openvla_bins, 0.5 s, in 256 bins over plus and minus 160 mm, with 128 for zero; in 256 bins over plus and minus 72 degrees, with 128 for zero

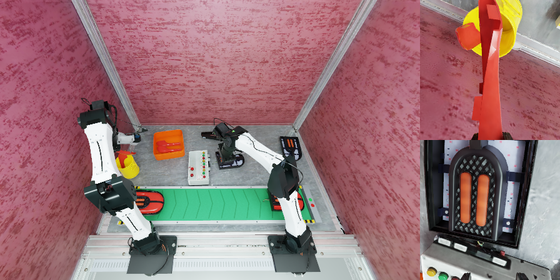R 76 97 914, -9 47 88, 28 86 -43, 32. L -429 37 744, -36 45 81, 30 88 -36, 16. Camera 892, 1 -64 -77

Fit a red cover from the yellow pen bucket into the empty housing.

109 107 108 136 108 130 88 216 133 157 144 150 80 0
